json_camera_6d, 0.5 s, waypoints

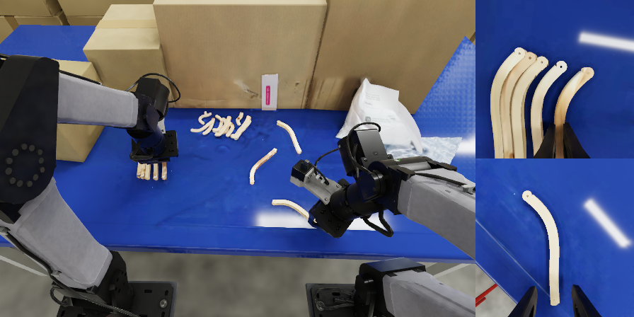R 174 124 568, -23 40 89, 69 -57 44, 37. L -195 -3 686, -5 32 95, 99 -12 9, 9. Camera 562, -1 -60 -80
{"right": {"position": [0.174, 0.124, 0.568], "rotation": [-0.680, -0.720, 0.141, 0.695, -0.570, 0.438], "gripper": 0.037}, "left": {"position": [-0.195, -0.003, 0.686], "rotation": [-0.148, -0.939, 0.309, 0.988, -0.125, 0.092], "gripper": 0.009}}

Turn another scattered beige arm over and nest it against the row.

{"right": {"position": [0.172, 0.131, 0.582], "rotation": [-0.683, -0.719, 0.129, 0.691, -0.578, 0.433], "gripper": 0.038}, "left": {"position": [-0.208, -0.003, 0.686], "rotation": [-0.133, -0.941, 0.311, 0.990, -0.113, 0.083], "gripper": 0.000}}
